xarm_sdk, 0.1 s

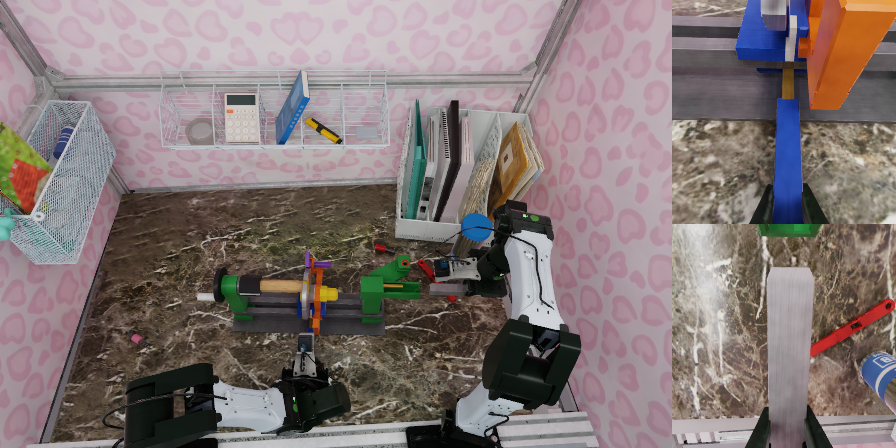R 285 -364 165, 1 20 -98, 100 -8 0, 20. L 197 4 20, 82 -8 -56, -8 -100 2, 16. Camera -88 -45 979, 57 -3 -82, -5 -100 0
right.set_servo_cartesian([284.7, -364.2, 164.6, -179.9, -11.3, 85.3])
right.set_gripper_position(184)
left.set_servo_cartesian([197.0, 4.4, 20.2, 178.2, -55.7, -3.4])
left.set_gripper_position(146)

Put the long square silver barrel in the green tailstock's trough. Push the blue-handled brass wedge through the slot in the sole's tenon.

right.set_servo_cartesian([284.8, -364.3, 164.6, -179.9, -11.3, 85.3])
right.set_gripper_position(0)
left.set_servo_cartesian([214.9, 5.6, 35.6, 175.7, -57.5, 1.6])
left.set_gripper_position(0)
